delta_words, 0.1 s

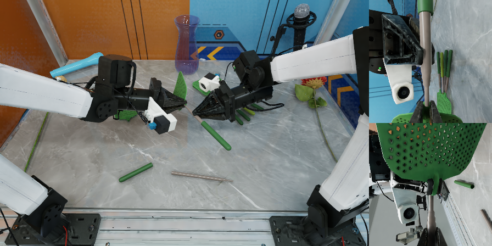R 35 385 395, -93 22 -29, 20 97 10, 9. L -8 387 436, 93 29 21, -26 95 -18, 7. Camera 541, 0 73 68, 100 0 0

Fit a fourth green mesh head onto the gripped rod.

R close 9 L left 2 up 1 near 3 tipaway 0 close 5
